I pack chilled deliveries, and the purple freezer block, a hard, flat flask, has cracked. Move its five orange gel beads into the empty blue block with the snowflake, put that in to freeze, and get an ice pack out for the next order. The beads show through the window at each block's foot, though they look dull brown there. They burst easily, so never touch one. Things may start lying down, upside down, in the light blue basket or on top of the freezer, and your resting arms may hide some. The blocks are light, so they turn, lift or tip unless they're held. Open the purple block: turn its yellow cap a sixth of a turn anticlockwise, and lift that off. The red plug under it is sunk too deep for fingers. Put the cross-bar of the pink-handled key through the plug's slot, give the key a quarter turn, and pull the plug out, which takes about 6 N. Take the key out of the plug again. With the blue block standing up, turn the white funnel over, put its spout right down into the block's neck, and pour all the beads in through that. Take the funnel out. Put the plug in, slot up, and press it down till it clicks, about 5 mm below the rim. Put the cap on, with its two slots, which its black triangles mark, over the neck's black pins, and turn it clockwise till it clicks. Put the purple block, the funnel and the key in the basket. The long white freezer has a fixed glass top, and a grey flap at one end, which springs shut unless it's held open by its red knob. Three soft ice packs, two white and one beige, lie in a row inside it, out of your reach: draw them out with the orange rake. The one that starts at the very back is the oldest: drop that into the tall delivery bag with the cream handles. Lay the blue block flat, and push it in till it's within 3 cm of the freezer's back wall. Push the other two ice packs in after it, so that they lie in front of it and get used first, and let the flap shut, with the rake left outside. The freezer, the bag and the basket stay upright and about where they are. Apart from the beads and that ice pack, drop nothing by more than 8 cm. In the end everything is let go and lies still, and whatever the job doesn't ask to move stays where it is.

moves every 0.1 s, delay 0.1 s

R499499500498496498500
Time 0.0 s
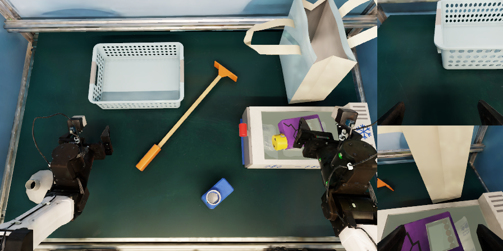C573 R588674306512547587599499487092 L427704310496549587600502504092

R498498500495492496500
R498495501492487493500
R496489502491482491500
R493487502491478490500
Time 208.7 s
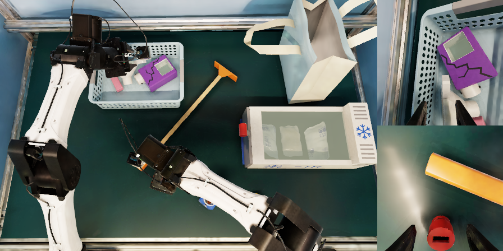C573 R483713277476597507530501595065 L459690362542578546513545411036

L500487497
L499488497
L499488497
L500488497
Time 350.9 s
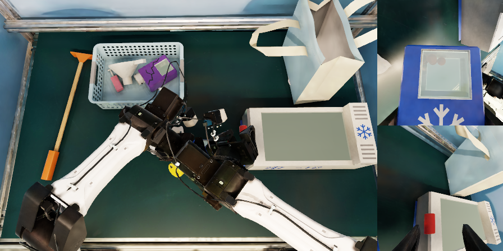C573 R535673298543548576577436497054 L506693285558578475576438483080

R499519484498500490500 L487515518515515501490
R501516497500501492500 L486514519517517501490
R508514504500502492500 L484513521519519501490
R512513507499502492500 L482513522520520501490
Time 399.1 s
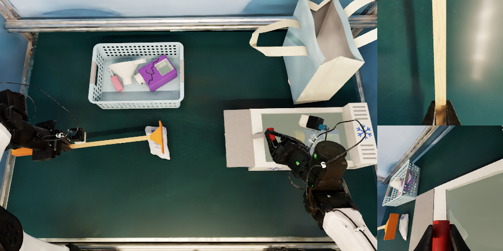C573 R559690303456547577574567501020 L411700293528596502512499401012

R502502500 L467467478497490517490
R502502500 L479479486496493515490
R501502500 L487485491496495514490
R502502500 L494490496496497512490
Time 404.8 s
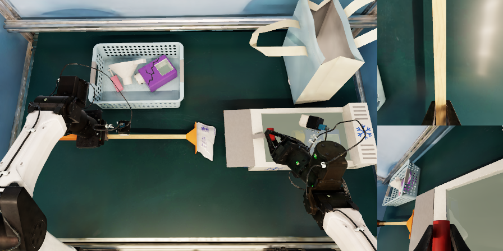C573 R559690303456547577574567501020 L439705303519598501502500400012

R501502500 L515507494498499496490
R501502500 L512507494498499496490
R502502500 L509507494498500496490
R502502500 L507507494498500496490
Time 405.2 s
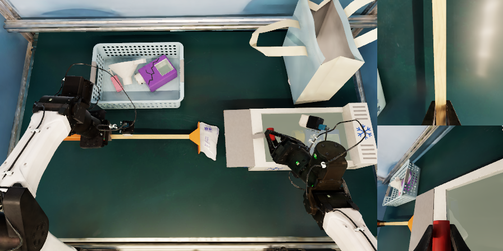C573 R559690303456547577574567501020 L441705303519598501502500400012

R501502500 L507507494499500496490
R501502500 L506505495499500496490
R502502500 L505502498
R501502500 L503499501
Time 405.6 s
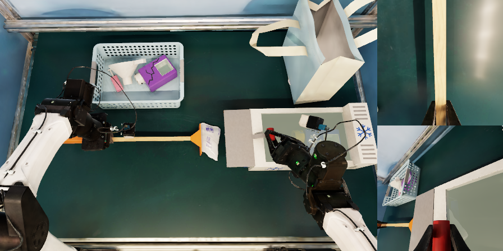C573 R559690303456547577574567501020 L442707301521598499502498400012

R501502500 L502498501
R501502500
R501502500
R502502500
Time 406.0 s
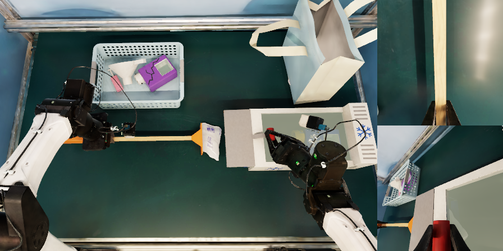C573 R559690303456547577574567501020 L443707302523597499502499400012

R501502500
R502502500 L504498503
R501502500 L507497506501500501490
R502502500 L516498508
R502502500 L522499510501499502490
R502502500 L528499509
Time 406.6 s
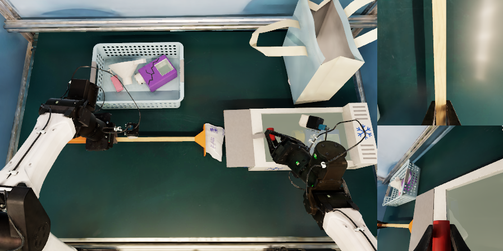C573 R559690303456547577574567501020 L446707302523597499501499400012

R501502500 L530500507500498502490
R501502500 L529502505499497502490
R502502500 L526504504499497502490
R502502500 L518506504499496503490
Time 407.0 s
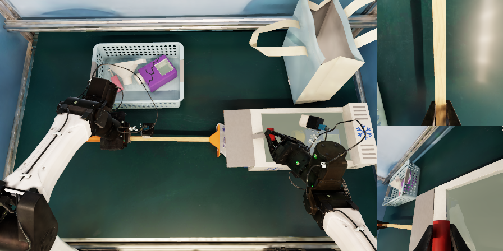C573 R559690303456547577574567501020 L457705302523597500499500400012

R501502500 L514508503498496503490
R501502500 L511508505498497503490
R502502500 L510508506499497503490
R502502500 L509509505499498503490
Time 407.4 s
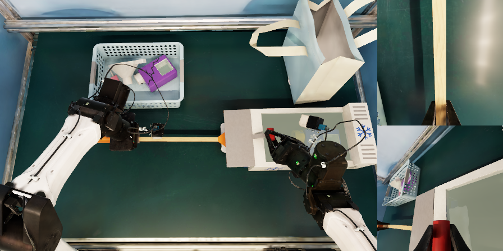C573 R559690303456547577574567501020 L463704301524597500500500400012

R502502500 L506510505498498503490
R501502500 L502510506498497503490
R501502500 L502509507499497503490
R502502500 L503509506499497503490
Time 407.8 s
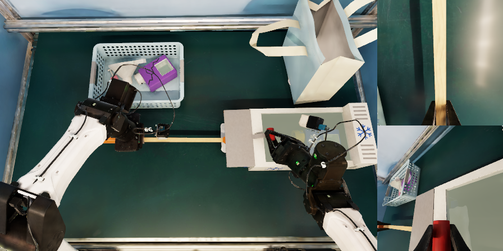C573 R559690303456547577574567501020 L466704301524597500500500400012

R501502500 L505509505499498503490
R501502500 L503509506499498503490
R502502500 L500509507499498503490
R501502500 L498509508499498503490
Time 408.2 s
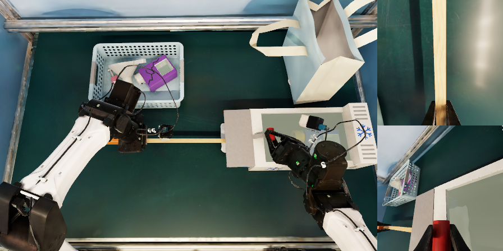C573 R559690303456547577574567501020 L469704300524597500501499400012

R502502500 L497509508500498503490
R502502500 L497509508500498503490
R501502500 L497509508500498503490
R501502500 L497508507499499503490
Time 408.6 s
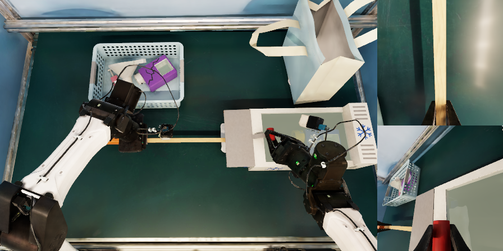C573 R559690303456547577574567501020 L469705300524597500501499400012

R502502500 L496506505500499503490
R502502500 L495504502499499503490
R501502500 L494503499499499503490
R501502500 L494503499499499503490
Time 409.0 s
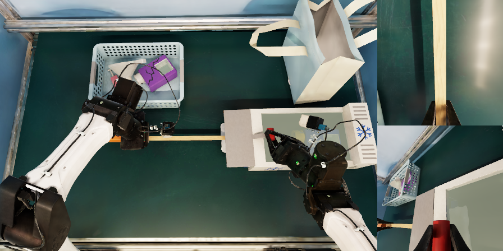C573 R559690303456547577574567501020 L470706302524597499501499400012

R502502500 L495502499499499503490
R502502500 L495502499499499503490
R501502500 L496502499500499503490
R501502500 L496502498500499503490
R501502500 L496502498
R502502500 L495502499
R501502500 L496501499
R501502500 L497501498
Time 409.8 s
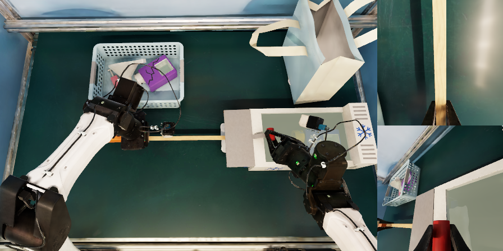C573 R559690303456547577574567501020 L469706302523597500501499400012

R502502500 L498501498
R502502500 L499501497
R501502500 L500501497
R501502500 L500501497
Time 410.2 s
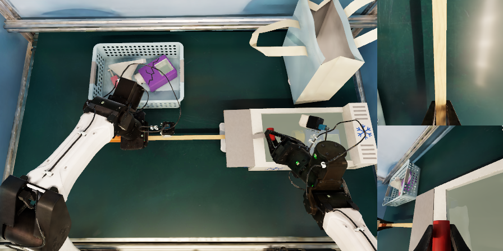C573 R559690303456547577574567501020 L469706302521598500502500400012

R502502500 L500501497
R502502500 L500501497
R501502500 L500500498
R501502500
R502502500
R502502500
R501502500 L499499497499502496490
R501502500 L498499495499502493490
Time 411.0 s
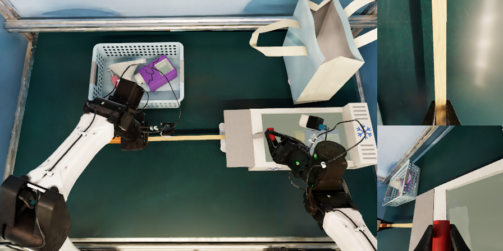C573 R559690303456547577574567501020 L469707302521598500503499400012

R502502500 L498497496499502491490
R502502500 L499493499501503490490
R502502500 L503490505503502493490
R501502500 L507489508504501495490
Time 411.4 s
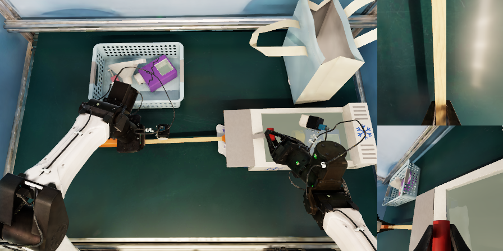C573 R559690303456547577574567501020 L466709300524597496503495400012

R501502500 L504488505503502495490
R502502500 L500487501503502493490
R502502500 L492489499502502493490
R501502500 L486491497500502494490
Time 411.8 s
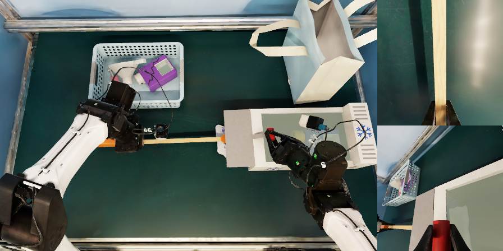C573 R559690303456547577574567501020 L464709300525597496502495400012

R501502500 L484490503502502494490
R501502500 L484489506503502495490
R502502500 L484489507504502496490
R501502500 L486489506504502497490
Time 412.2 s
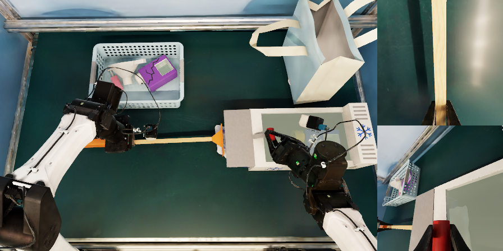C573 R559690303456547577574567501020 L457709300526597495503495400012

R501502500 L489489506505502498490
R502502500 L496488506505502497490
R501502500 L499487507505502497490
R501502500 L500486508505501497490
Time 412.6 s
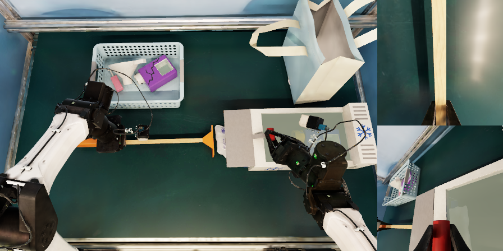C573 R559690303456547577574567501020 L451710300521598495502495400012

R501502500 L499486508505500497490
R502502500 L502485508505500497490
R502502500 L506485507505500498490
R501502500 L510485506505500500490
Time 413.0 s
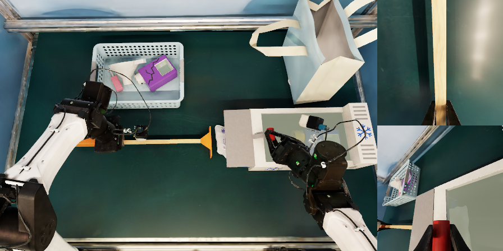C573 R559690303456547577574567501020 L450710300520598495502495400012

R502502500 L511486506505500500490
R502502500 L510487507504500500490
R501502500 L509488507504500501490
R501502500 L509489507503500500490
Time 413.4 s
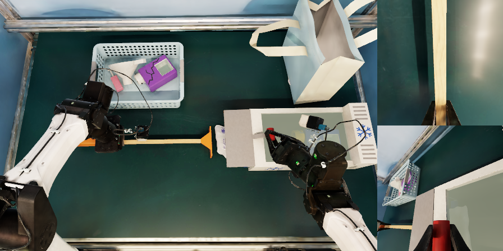C573 R559690303456547577574567501020 L450710300518598496502496400012

R502502500 L508489507504500499490
R502502500 L508489508504500498490
R501502500 L508489508504500498490
R502502500 L508489508503500498490
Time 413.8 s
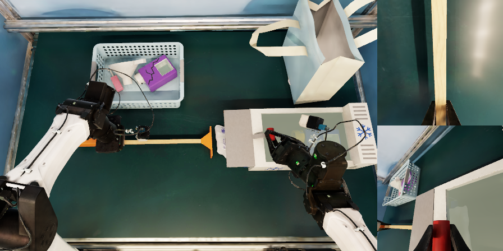C573 R559690303456547577574567501020 L450709300516599496502496400012

R501502500 L507490507503500497490
R502502500 L505493505503500497490
R502502500 L504496503502499497490
R501502500 L504496502501500497490
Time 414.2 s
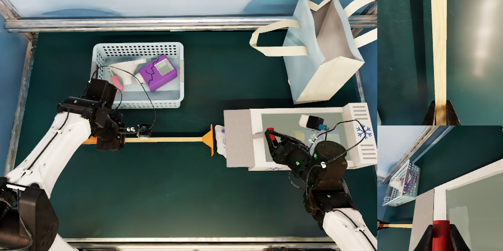C573 R559690303456547577574567501020 L451708301515599498502498400012

R501502500 L504497502501500497490
R502502500 L503498502
R502502500 L503498502
R501502500 L502499502
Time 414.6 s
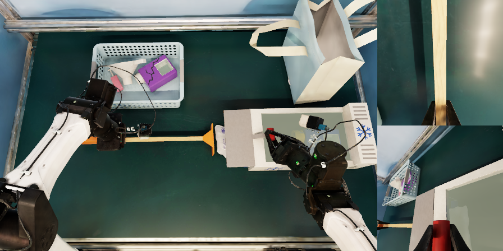C573 R559690303456547577574567501020 L451707301516599498502498400012

R501502500 L501499502
R502502500 L501499502
R502502500
R501502500
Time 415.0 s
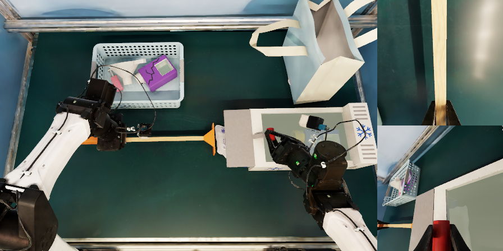C573 R559690303456547577574567501020 L452707301517599498502498400012

R501502500 L499501501500500502490
R502502500 L499502500500500503490
R501502500 L499503499499500505490
R501502500 L499505498498500507490
R502502500 L499505498498500508490
R501502500 L497506497498499509490
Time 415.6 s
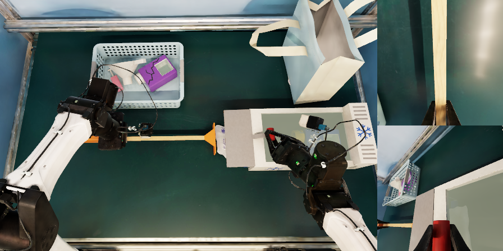C573 R559690303456547577574567501020 L453706302516599500501500400012

R501502500 L495507495497499508490
R502502500 L494508495496498506490
R502502500 L494506496497499505490
R502502500 L495504497498499504490
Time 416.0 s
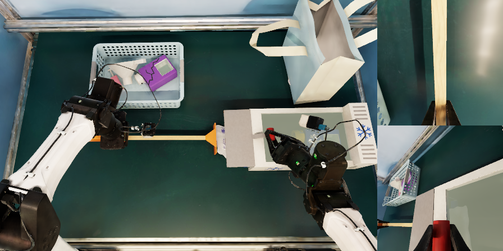C573 R559690303456547577574567501020 L453706303513599501501501400012

R501502500 L498506496497499504490
R502502500 L502508496496499504490
R502502500 L510508496496499504490
R501502500 L516509496495499505490
R501502500 L522511496495499505490
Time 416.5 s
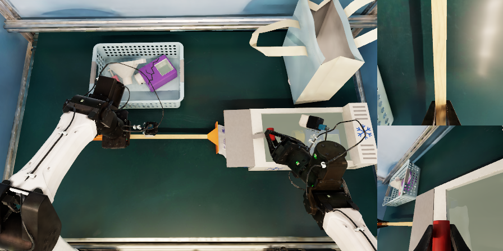C573 R559690303456547577574567501020 L456704303513599502501502400012

R502502500 L525514495494498505490
R502502500 L525516494493497504490
R501502500 L525517493493497504490
R501502500 L526517492493497503490
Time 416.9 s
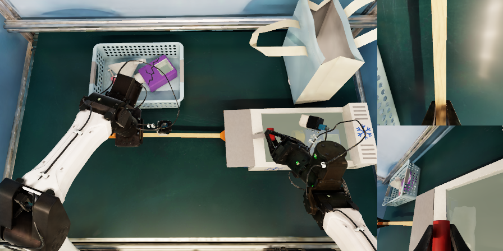C573 R559690303456547577574567501020 L465703304513599503500503400012

R501502500 L527517492493498502490
R502502500 L526517491493498502490
R502502500 L524518490492498502490
R502502500 L520518490492497503490
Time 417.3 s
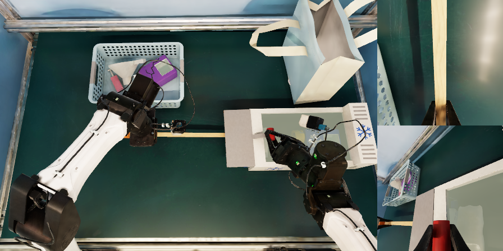C573 R559690303456547577574567501020 L476703304515599503500503400012

R501502500 L517517492493497503490
R501502500 L510516493494497504490
R502502500 L507516493494498504490
R502502500 L505516494494498504490
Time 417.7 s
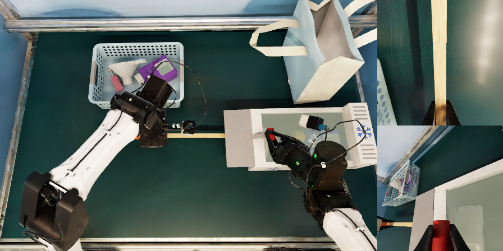C573 R559690303456547577574567501020 L482703303515599502500502400012

R502502500 L502517494494498504490
R501502500 L500517494495498504490
R501502500 L496516495496499505490
R502502500 L495514497497499506490
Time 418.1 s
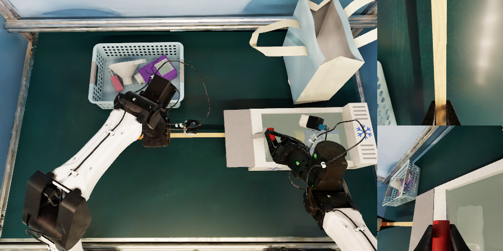C573 R559690303456547577574567501020 L484703304515599502501501400012

R502502500 L492514497497499505490
R502502500 L489515496497499504490
R501502500 L488515496497499504490
R501502500 L487515494497499503490
R502502500 L486514493497500502490
R502502500 L487512494497500502490
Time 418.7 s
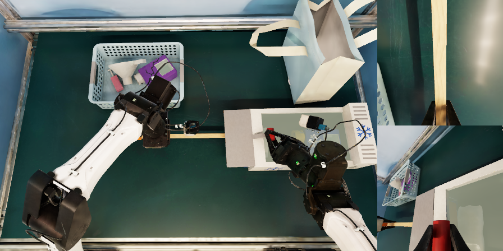C573 R559690303456547577574567501020 L483704303515599501502501400012

R501502500 L488509495498500502490
R501502500 L490507496498500503490
R501502500 L491507495498500503490
R501502500 L491507496498500503490
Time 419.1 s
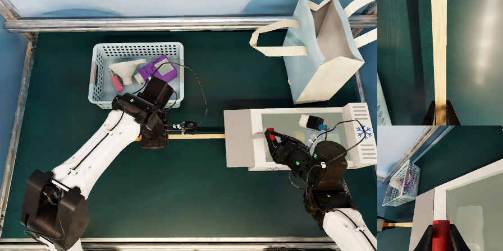C573 R559690303456547577574567501020 L482705303516599500502500400012

R502502500 L491507496498500503490
R502502500 L492507496498500503490
R502502500 L493506496
R501502500 L495504497
R501502500 L496503497
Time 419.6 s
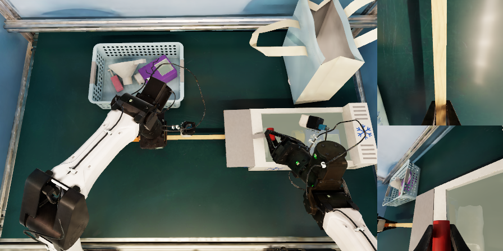C573 R559690303456547577574567501020 L481706302516599500502499400012

R501502500 L497503497
R501502500 L497502497
R501502500 L497502497
R502502500 L497502498
R502502500 L497502498
R501502500 L497502498
R501502500 L498502498
R501502500 L498502498
R501502500 L498501498
R502502500 L498501498
R502502500 L498501498
R501502500 L498501498
R501502500 L499501499
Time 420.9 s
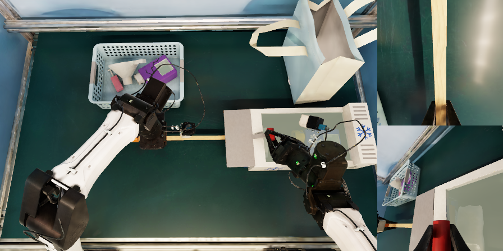C573 R559690303456547577574567501020 L481706302515599499502499400012

R502502500
R502502500
R501502500
R501502500
R502502500
R502502500
R501502500
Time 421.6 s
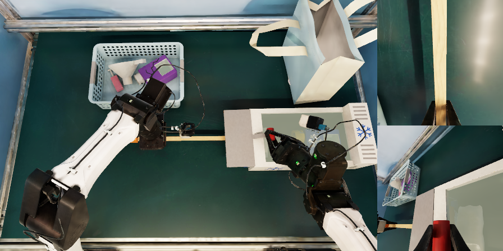C573 R559690303456547577574567501020 L480706302514599499502498400012

R501502500
R502502500
R502502500 L501500502501500497490
R501502500 L501500503501500495490
R501502500 L501500503501500493490
R502502500 L500499503501500491490
R501502500 L501497503502500492490
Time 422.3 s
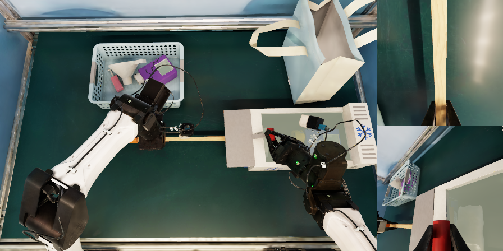C573 R559690303456547577574567501020 L479707301515599498501497400012

R501502500 L503494503502500494490
R502502500 L505492504503500495490
R501502500 L505491504503499495490
R501502500 L500491504503499495490
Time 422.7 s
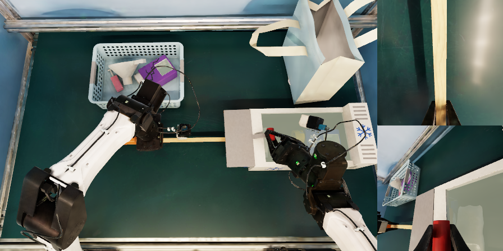C573 R559690303456547577574567501020 L478708301517599496501496400012

R501502500 L496492504503500495490
R501502500 L486493506503500496490
R502502500 L479494506503500496490
R502502500 L475494506503499496490
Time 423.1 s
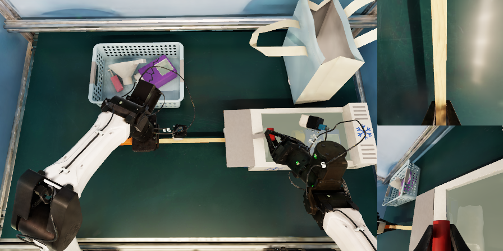C573 R559690303456547577574567501020 L474708300517599497501496400012

R502502500 L473494505503500496490
R501502500 L473495505503500496490
R501502500 L474496504503501497490
R502502500 L484496504503501497490
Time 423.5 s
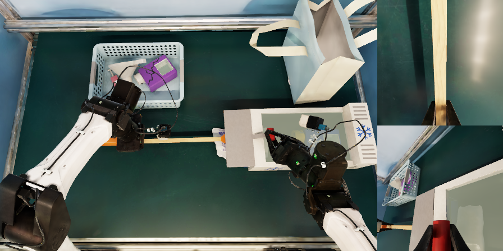C573 R559690303456547577574567501020 L464708300517598496502496400012

R502502500 L486496505503501499490
R501502500 L488497505503501500490
R501502500 L486497505503500501490
R502502500 L485497504503500501490
